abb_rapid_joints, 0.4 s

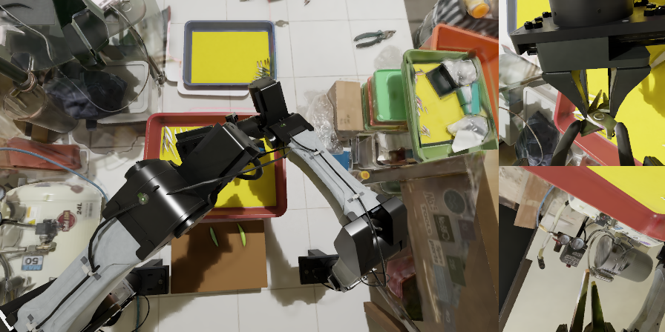R joints 26 120 94 -21 -71 107, 369 44 390, -21 95 -24, -84 -30 -45, 23. L joints -49 114 130 -85 -27 34, 337 36 466, 55 5 -83, -81 -20 -55, 71. Camera 218 -35 912, 17 -4 -98, -5 -100 3
T_ROB_R: MoveAbsJ [25.9,120.0,94.1,-21.2,-71.2,107.0], vmax, fine, tool0;
T_ROB_R: g_MoveTo 23.5;
T_ROB_L: MoveAbsJ [-48.9,114.0,129.7,-84.7,-26.7,33.5], vmax, fine, tool0;
T_ROB_L: g_MoveTo 71.1;

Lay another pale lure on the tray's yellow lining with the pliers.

T_ROB_R: MoveAbsJ [25.9,119.0,93.9,-20.9,-72.1,107.1], vmax, fine, tool0;
T_ROB_R: g_MoveTo 17.6;
T_ROB_L: MoveAbsJ [-48.0,113.7,126.4,-82.7,-26.2,28.6], vmax, fine, tool0;
T_ROB_L: g_MoveTo 72.5;
